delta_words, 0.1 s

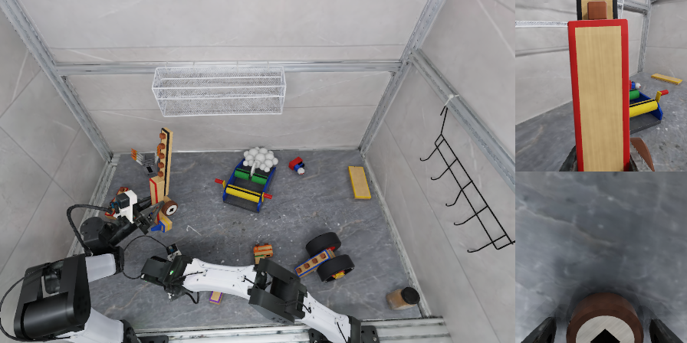R -205 895 238, -12 96 24, 87 -2 49, 71. L -301 719 433, 67 -4 74, 74 -3 -67, 31. Camera 912, 2 79 61, 100 -2 0

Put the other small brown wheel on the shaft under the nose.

R right 0 tipaway 0 close 3 L right 0 close 31
